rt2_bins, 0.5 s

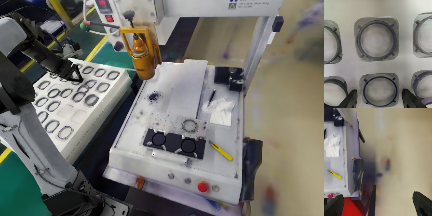R 274 -294 320, 48 0 -88, 2 -100 0, 92. L 369 534 129, 25 -5 -97, -15 -99 2, 60. Camera 58 -17 522, 51 31 -80, 32 -93 -15

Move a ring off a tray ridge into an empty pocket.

0 128 128 128 128 128 128 0 125 122 151 130 133 130 86
